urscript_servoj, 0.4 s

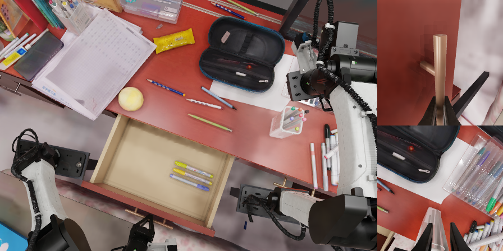R joints 5 86 74 -66 -2 -18, 302 -299 315, 20 5 -98, 38 -92 3, 22. L joints -130 145 86 -58 -37 -40, -124 21 68, 70 -10 -71, -70 11 -71, 9. Camera 28 -74 1027, 17 3 -99, 20 -98 0
servoj([0.0812, 1.5014, 1.2891, -1.1514, -0.0359, -0.3091]) # right
rq_move(195) # right
servoj([-2.2619, 2.5310, 1.4968, -1.0173, -0.6468, -0.6998]) # left
rq_move(230) # left

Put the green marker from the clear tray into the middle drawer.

servoj([-0.1112, 1.6663, 1.4048, -1.1351, -0.0538, -0.3096]) # right
rq_move(198) # right
rq_move(255) # left
